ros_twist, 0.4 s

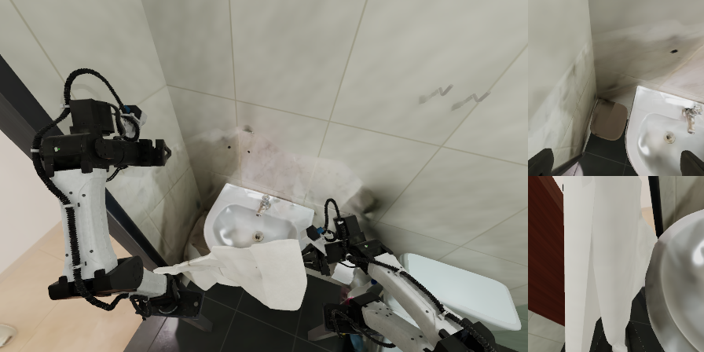R 117 -95 170, -16 92 -34, 94 4 -34, 9. L 301 345 411, 72 -7 -69, -1 -100 9, 94. Camera -122 4 850, 64 3 -77, 8 -100 2

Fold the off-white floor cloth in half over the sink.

right_twist: {linear: {x: 0.059, y: -0.034, z: -0.078}, angular: {x: 0.11, y: 0.45, z: -0.23}}
right_gripper: {position: 0.000}
left_twist: {linear: {x: 0.000, y: 0.000, z: 0.000}, angular: {x: 0.00, y: 0.00, z: 0.00}}
left_gripper: {position: 0.094}
